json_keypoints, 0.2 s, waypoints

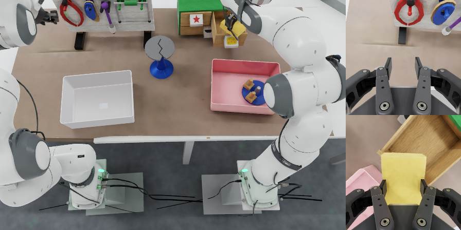R 607 -281 226, 2 2 -100, 71 -70 1, 59. L 527 483 343, 49 4 -87, 8 -100 0, 44. Camera -192 -12 1110, 38 1 -92, 0 -100 -1
{"right": {"points": [603.7, -283.0, 346.0, 578.6, -253.6, 225.8, 634.7, -308.6, 226.3]}, "left": {"points": [467.4, 477.6, 447.3, 529.2, 450.7, 343.0, 524.0, 514.3, 343.1]}}

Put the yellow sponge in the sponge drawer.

{"right": {"points": [650.2, -281.8, 341.8, 636.9, -268.7, 221.7, 663.5, -296.1, 221.9]}, "left": {"points": [467.6, 477.8, 447.4, 529.4, 451.0, 343.1, 524.3, 514.3, 343.2]}}
